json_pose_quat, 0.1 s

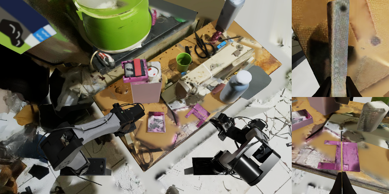R 203 -303 50, 60 64 -48, 76 -65 7, 2. L 174 119 21, 9 4 -100, 38 -93 0, 26. Camera -68 18 1051, 37 0 -93, 0 -100 0
{"right": {"position": [0.203, -0.303, 0.050], "rotation": [0.184, -0.775, -0.375, -0.475], "gripper": 0.002}, "left": {"position": [0.174, 0.119, 0.021], "rotation": [0.009, -0.980, -0.192, -0.049], "gripper": 0.026}}

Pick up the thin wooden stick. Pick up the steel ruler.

{"right": {"position": [0.188, -0.284, 0.097], "rotation": [0.185, -0.746, -0.398, -0.501], "gripper": 0.000}, "left": {"position": [0.180, 0.136, 0.031], "rotation": [0.002, -0.993, -0.105, -0.048], "gripper": 0.000}}
